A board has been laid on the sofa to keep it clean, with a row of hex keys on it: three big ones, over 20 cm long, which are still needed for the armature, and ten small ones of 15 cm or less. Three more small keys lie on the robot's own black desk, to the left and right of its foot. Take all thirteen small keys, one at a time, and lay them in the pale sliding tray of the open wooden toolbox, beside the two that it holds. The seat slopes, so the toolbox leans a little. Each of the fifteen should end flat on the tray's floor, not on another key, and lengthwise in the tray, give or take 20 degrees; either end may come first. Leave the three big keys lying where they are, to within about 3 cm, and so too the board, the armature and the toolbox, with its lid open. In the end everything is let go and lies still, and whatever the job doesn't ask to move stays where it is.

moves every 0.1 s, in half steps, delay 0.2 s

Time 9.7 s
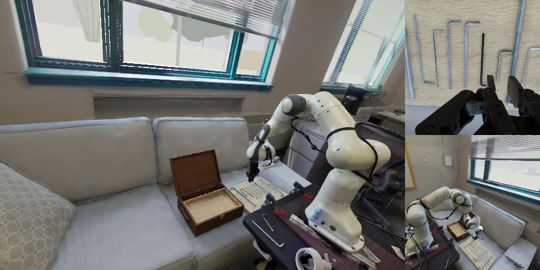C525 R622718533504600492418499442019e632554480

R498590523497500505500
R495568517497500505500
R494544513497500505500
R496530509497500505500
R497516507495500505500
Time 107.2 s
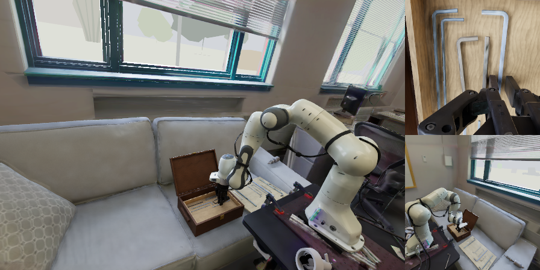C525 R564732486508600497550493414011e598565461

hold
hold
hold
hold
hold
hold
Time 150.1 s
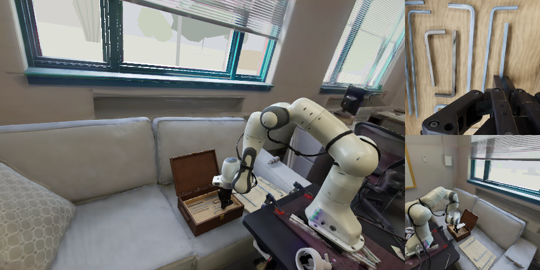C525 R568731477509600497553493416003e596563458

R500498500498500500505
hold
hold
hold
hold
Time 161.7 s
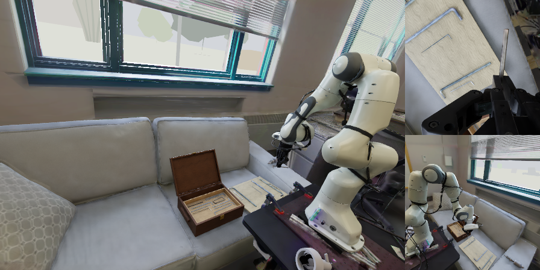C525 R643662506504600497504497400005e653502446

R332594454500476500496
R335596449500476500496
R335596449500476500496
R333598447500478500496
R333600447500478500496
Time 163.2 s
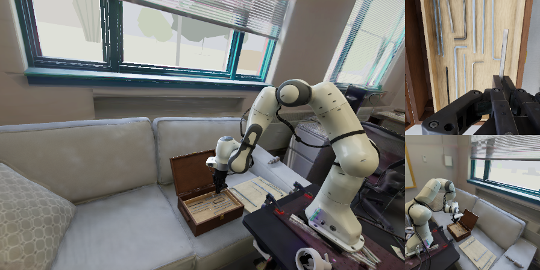C525 R550698471507600497547494412005e599536449

R427646472
R460642483
R482626491
R489610494
R488592492
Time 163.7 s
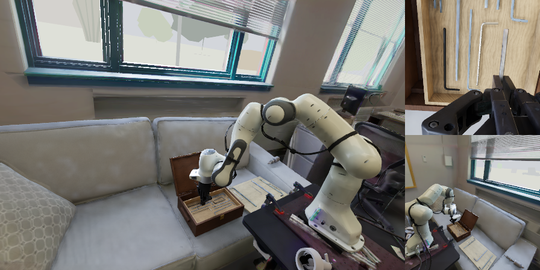C525 R533716464508600497551493414004e588555446

R488578490
R491564487
R495558487
R500550488
R504546489
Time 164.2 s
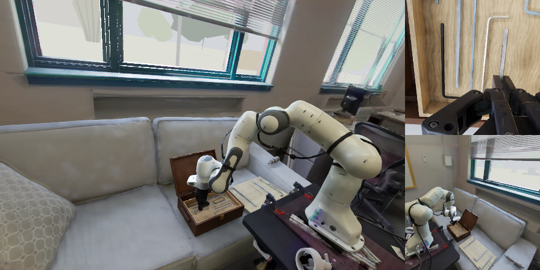C525 R531726464508600497551493414004e587565446

R506542491
R506540491
R506538491
R508538490
R506536491
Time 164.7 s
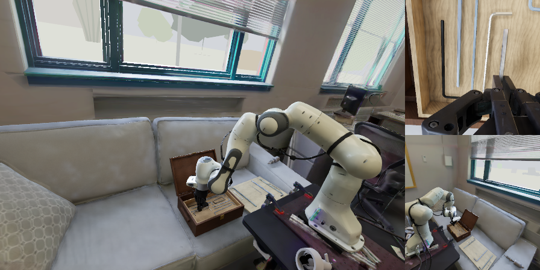C525 R530727464508600497551493414004e586567446

R503526493
R497514496
R494502499
R494494499
R496492499
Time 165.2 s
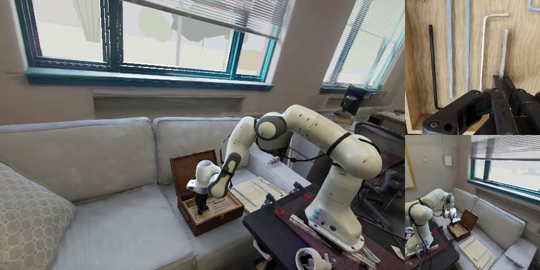C525 R532733463509600496548492413004e586572446

R500494498
R504494499
R504494499
R504494499
R504494499
R504494499
R504496499
R506496499
R506496499
R504496501
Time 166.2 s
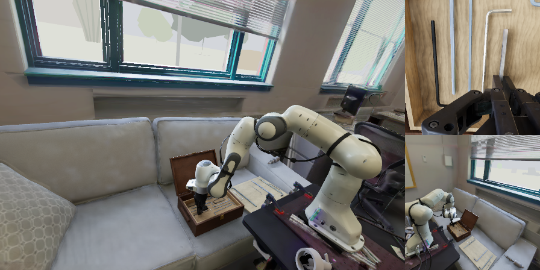C525 R530732462508600496548493413004e586572446

R502496502
hold
hold
hold
hold
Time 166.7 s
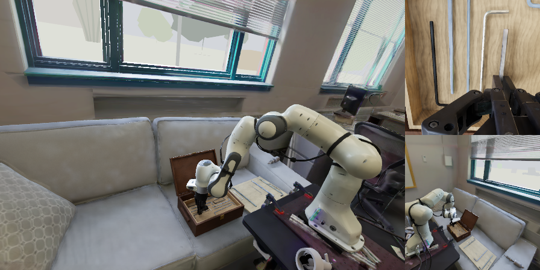C525 R531732462508600496548493413004e586571446

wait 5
R500506500
R500510502
R500510502
R500510502
R500510500
R500510500
R500510500500498500514
R498508500500498500505
R496506501
R495504503
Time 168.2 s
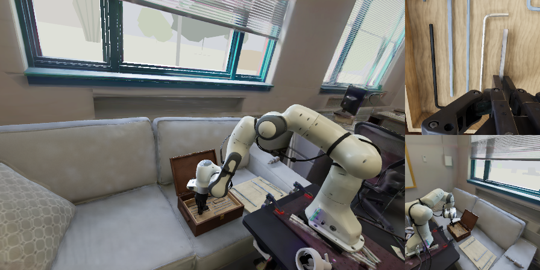C525 R532732462508600496549492413009e586571446

R495504503
R495504503
R496502503
hold
hold
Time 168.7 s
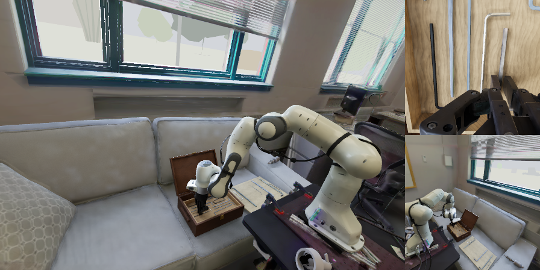C525 R531733463508600496549493413009e586572446

hold
hold
hold
hold
hold
hold
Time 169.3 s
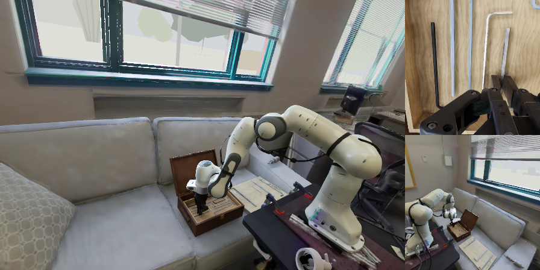C525 R531733463508600496549493413009e586572446

R500480500
R498460500
R505424507500504498500
R513390514500506498500
R563378541499518496500
R610378564497530495500
R655400584497544495510
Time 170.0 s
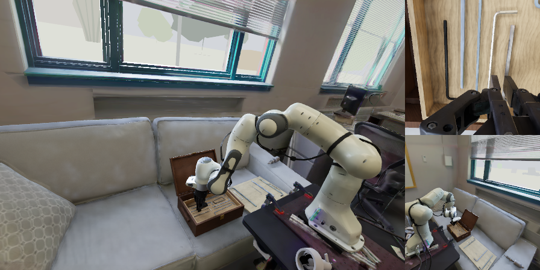C525 R529727466506600497549495413009e588567448

R677424593497554495510
R681446593497562496508
R676460586498566498500
R669470583498570500500
R661476582500572500500
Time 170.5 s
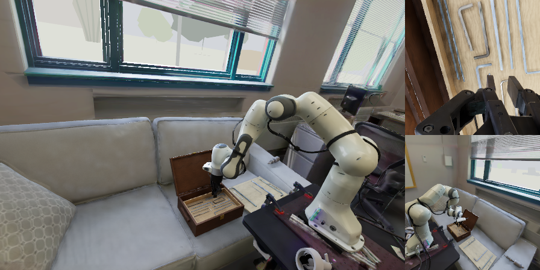C525 R555715486509600495526493404019e599552458

R657480585500574500500
R654484588500576500500
R652488590500578500500
R651492593500578500500
R647500595502576500500
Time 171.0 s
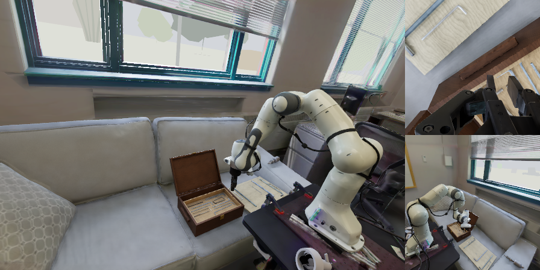C525 R586715506507599492484493402019e614549470

R644508598502574500500
R638520601500570500500
R636534602500566498500
R634552602498562498500
R631564605498558498500
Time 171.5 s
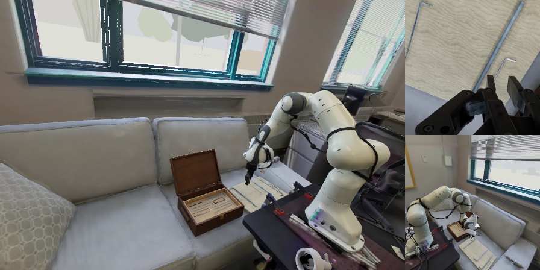C525 R617715526504600492444495417019e631552479

R612580592498546500500
R596592583498536500500
R565598559498524502500
R541600543498516502500
R515588526498510502500
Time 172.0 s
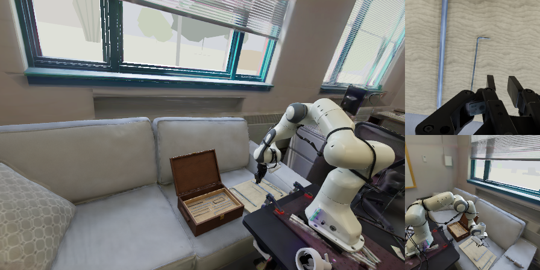C525 R643726543503600491424496435019e645565485

R499574516498508502500
R492552510498506502500
R489534508496506503500
R491518506496506503500
R491508506496506503500
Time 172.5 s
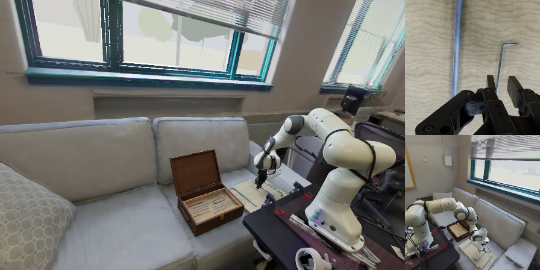C525 R647739546503600491422497438019e649580486

R491502504498506502500
R492500502496506503500
R491500498496506503500
R491500498496506503500
R491502498498506502500
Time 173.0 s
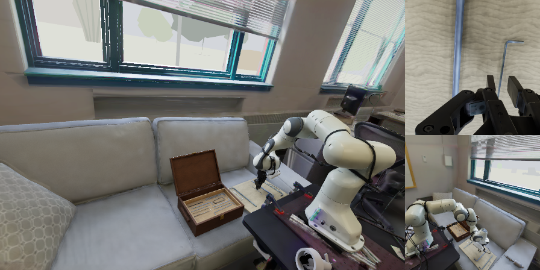C525 R647741547503600491422496438019e649583485

R494502499
R496502499
hold
hold
hold
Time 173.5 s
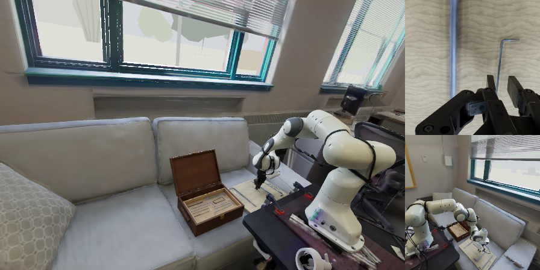C525 R646741547501599490420495440019e649583485

hold
R500506500
R502512498
R502516498
R502518498
R502516500
R502514502
R503510504
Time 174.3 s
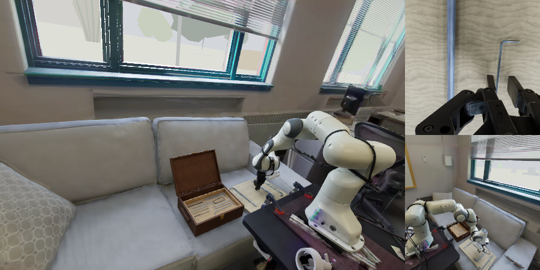C525 R646743546501599490420495440019e648585485

R503508504
R502506502
R502504502
R502504502
hold
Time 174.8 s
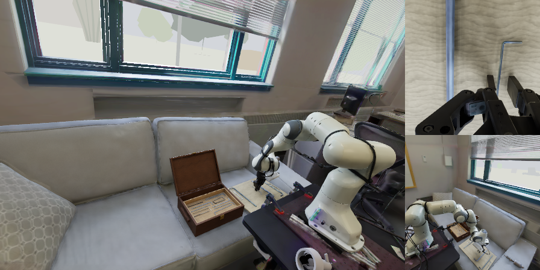C525 R646745547501599490420495440019e648586485

hold
hold
hold
hold
hold
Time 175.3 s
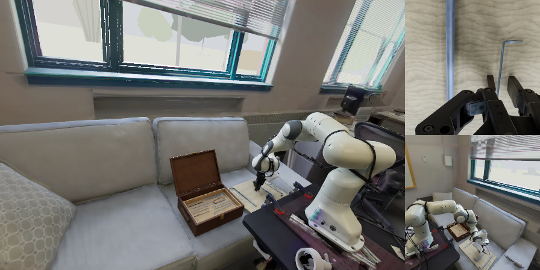C525 R646745547501599490420495440019e648587485

hold
R502500500500500498481
R502502500500500498481
R502502500500500498484
R500502498500500498492
R498482498
R498462500
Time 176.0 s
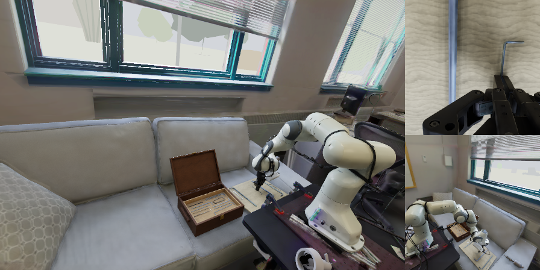C525 R647745547502599490420495440002e648587485

R492426500500496500500
R487392498498490500499
R455364470498474500498
R427348439496458501499
R393360401496442501498
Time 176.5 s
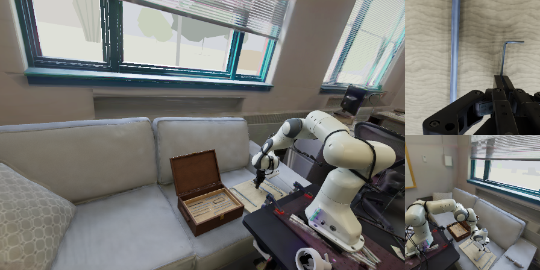C525 R645740549502600491422496438002e646582485

R374378376496430503499
R366400359498422502498
R367416353498416502498
R373428354499410504499
R376432355499408504499
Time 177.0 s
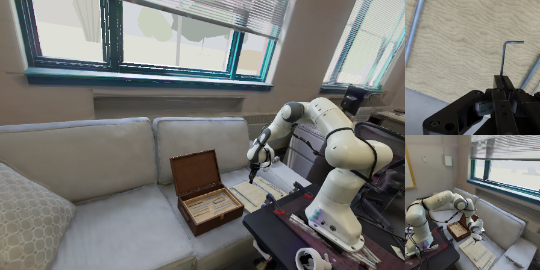C525 R623722536505599490449493414002e636561482

R380438357501408506499
R382440356501408506499
R383448352501410506499
R385452350499414506499
R387464349499420506499
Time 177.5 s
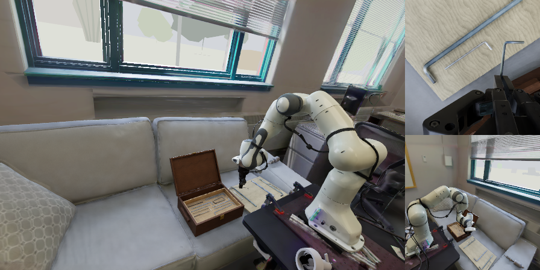C525 R598717512509599492503492400002e620551474

R391476350499426506499
R409502371501442506499
R430524392501454506499
R462546432501470506499
R487564464502482508499
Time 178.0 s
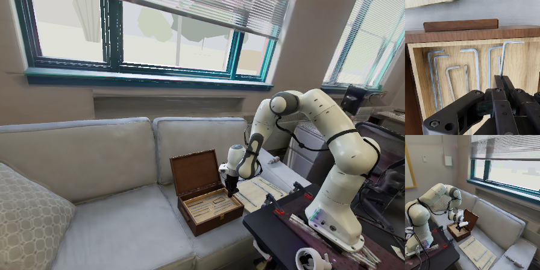C525 R576716485511599494545490411002e605549463

R503562483502490508499
R510554488502492508499
R505540485502494508499
R498526482502494508499
R491514485501494506499
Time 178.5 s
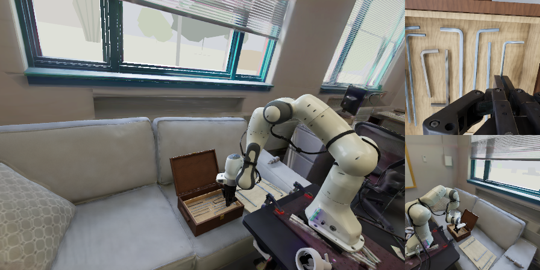C525 R575727478511599495551490415002e598557460

R487508488501494506499
R486502493501494506499
R488500492501494506499
R489496494501496506499
R488494492501496506499
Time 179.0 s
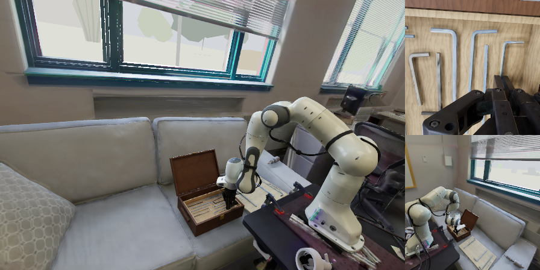C525 R576731477511599495552490415002e597562460

R488494492501496506499
R490494492501496506499
R492494491501496506499
R496494493
R501494494
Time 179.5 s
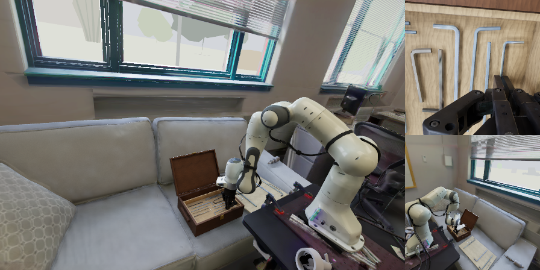C525 R575731477510599496553491416002e597562460

R503494495
R504494497
R502494498
R502494500
R500494500
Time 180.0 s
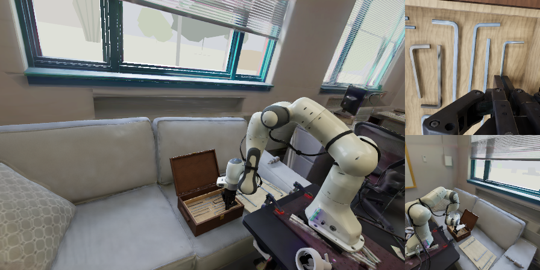C525 R575731476508600496554492416002e597562460

R500494500
R500494500
R500494500
R500496500
hold
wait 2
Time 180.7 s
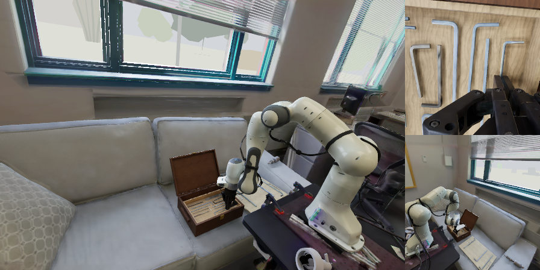C525 R575730476508600496554492416002e597561460

hold
R500500500500500500514
R500500502500500500507
R500500502500500500506
hold
hold
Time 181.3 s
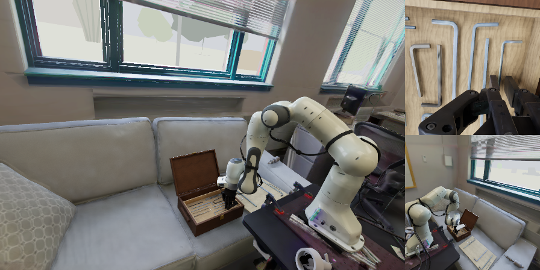C525 R575730476508600496554492416010e597561460

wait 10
R500488500
R498472500
R498446502500504498500
R498422502500510498500
R516406527499532496500
R534396548499552496500
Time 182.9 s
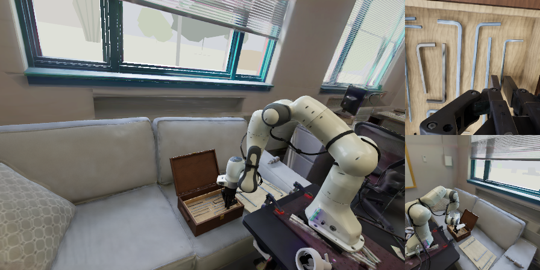C525 R574727477508600497554493416009e598558460

R556412577497576496510
R571430592495590497510
R579456599496602499508
R577476599496610499500
R572494596496614499500
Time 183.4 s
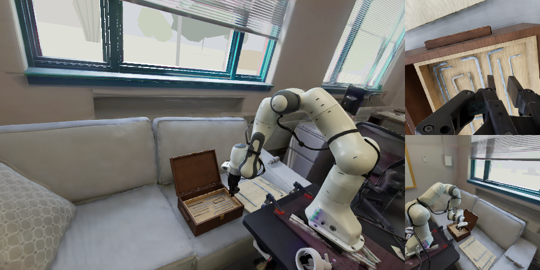C525 R581712491509600496519495402019e606545463

R562506598496614501500
R554526599498610500500
R552546600498606500500
R546584587498596500500
R542616577496586501500
